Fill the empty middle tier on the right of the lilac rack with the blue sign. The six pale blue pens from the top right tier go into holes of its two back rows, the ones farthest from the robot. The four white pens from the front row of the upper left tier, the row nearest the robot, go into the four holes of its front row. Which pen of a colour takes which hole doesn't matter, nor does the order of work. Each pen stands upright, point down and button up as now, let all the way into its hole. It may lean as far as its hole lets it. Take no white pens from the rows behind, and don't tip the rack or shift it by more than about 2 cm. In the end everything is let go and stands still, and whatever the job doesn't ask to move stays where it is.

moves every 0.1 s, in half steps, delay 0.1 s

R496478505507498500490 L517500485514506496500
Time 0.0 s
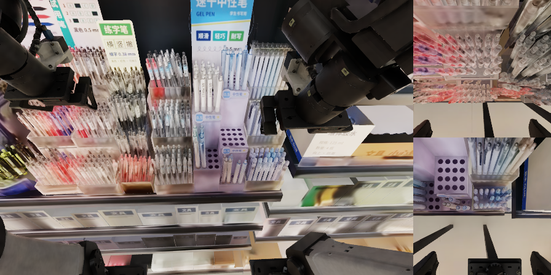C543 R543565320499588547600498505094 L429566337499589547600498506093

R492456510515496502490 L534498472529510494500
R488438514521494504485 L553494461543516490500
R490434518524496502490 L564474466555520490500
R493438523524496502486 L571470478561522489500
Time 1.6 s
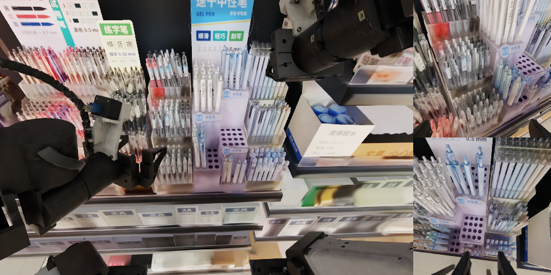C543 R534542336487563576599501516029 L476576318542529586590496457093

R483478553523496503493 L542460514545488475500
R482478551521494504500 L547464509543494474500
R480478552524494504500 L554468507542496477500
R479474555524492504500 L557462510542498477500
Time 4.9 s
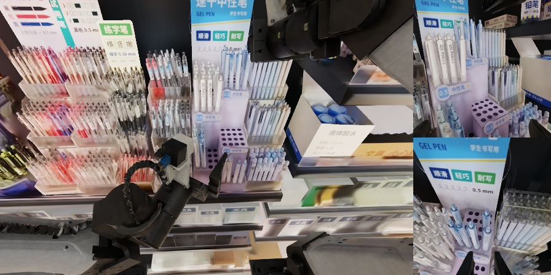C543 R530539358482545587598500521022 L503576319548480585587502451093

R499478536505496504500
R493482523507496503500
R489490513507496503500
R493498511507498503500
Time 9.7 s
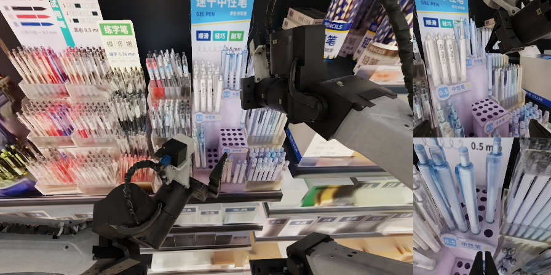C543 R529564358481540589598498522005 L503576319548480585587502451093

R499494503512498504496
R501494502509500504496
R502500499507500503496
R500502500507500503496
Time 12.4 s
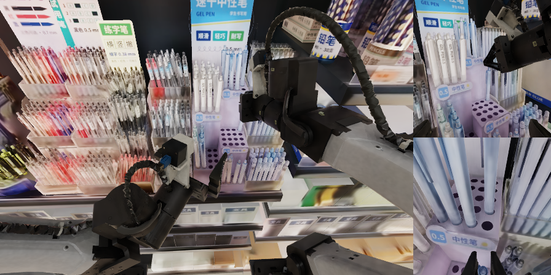C543 R529571359479535591597500523015 L503576319548480585587502451093

R500508504
R499508505
R498488501
R501464497
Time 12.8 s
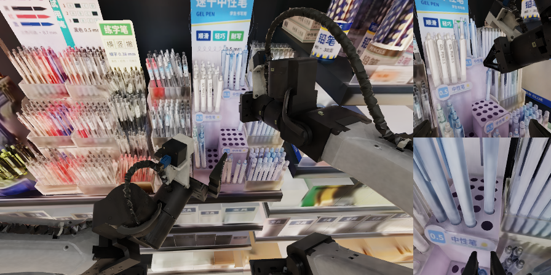C543 R529572360479536591597500523015 L503576319548480585587502451093

R496418493495502499500
R491382494490502495500
R487370494485502490500
R487386489476502484500
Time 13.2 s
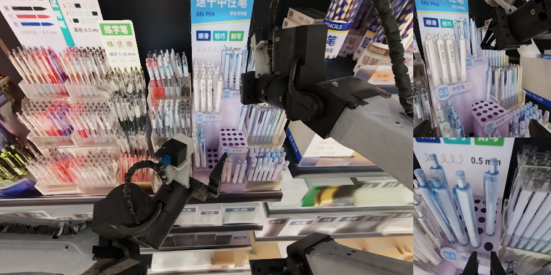C543 R528556361478535591597500523015 L503576319548480585587502451093

R492422486473504483500
R494444487475506485500
R500482500477506488500
R499502514480506491500
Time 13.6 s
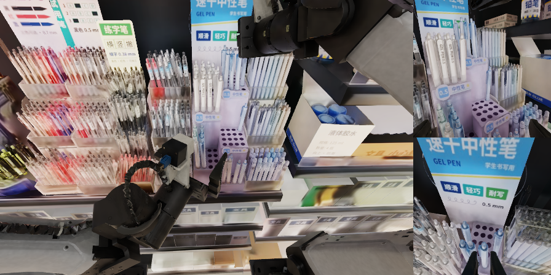C543 R523536362478539590597498524015 L503576319548480585587502451093

R502516515485506490500
R503526512489504493500
R507524508492504495500
R507518508
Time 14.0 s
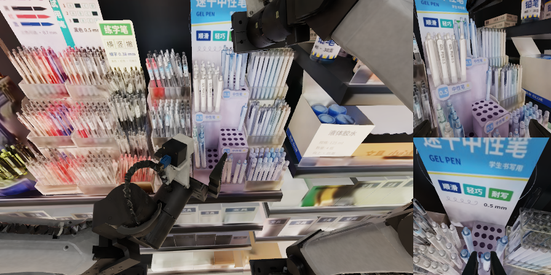C543 R522538366480545587597497524015 L503576319548480585587502451093

R505522509
R503520512
R501518513
R500514516
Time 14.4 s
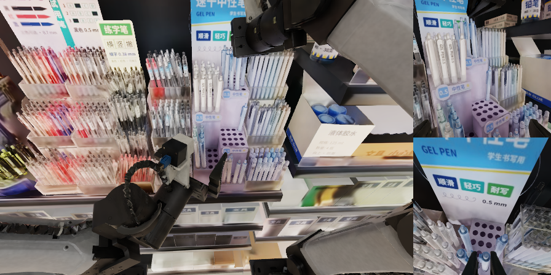C543 R522541367481547586597496523015 L503576319548480585587502451093

R498516515
R498512513
R498508508
R500504504
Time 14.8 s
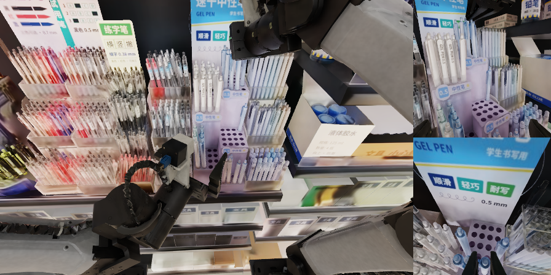C543 R522542368481547586597496523015 L503576319548480585587502451093

R500502504
R502504503
R502504503
R501504502
R501504502
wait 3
R500500500500500500485
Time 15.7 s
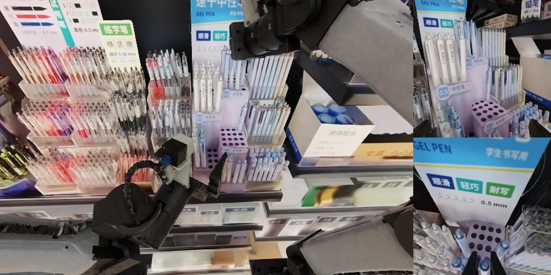C543 R522543369482547586597496523015 L503576319548480585587502451093

R500500500500500500485
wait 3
R503496498502500503496
R510490497503500505496
R510480497504500507496
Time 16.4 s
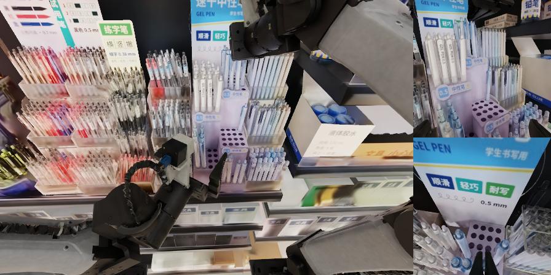C543 R522543369481546587597497523005 L503576319548480585587502451093

R510468494505500509496
R508452493504500507496
R506436491506500506496
R504412491506500506496
